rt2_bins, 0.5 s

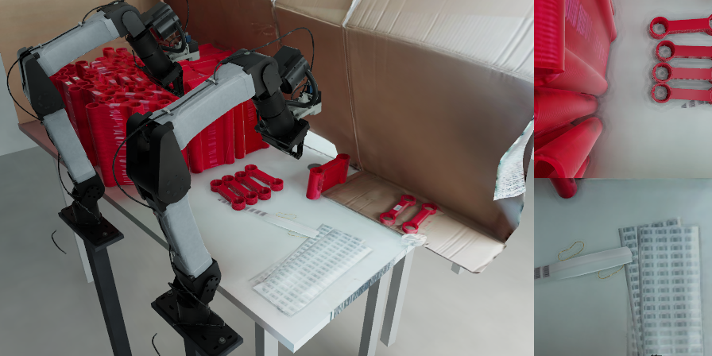R 298 -220 280, 48 2 -88, 1 -100 -1, 27. L 290 188 301, 48 -2 -88, -6 -100 -1, 22. Camera -376 -828 783, 59 61 -53, 71 -70 0

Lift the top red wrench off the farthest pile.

0 146 158 109 129 143 130 183 148 91 109 129 141 128 197
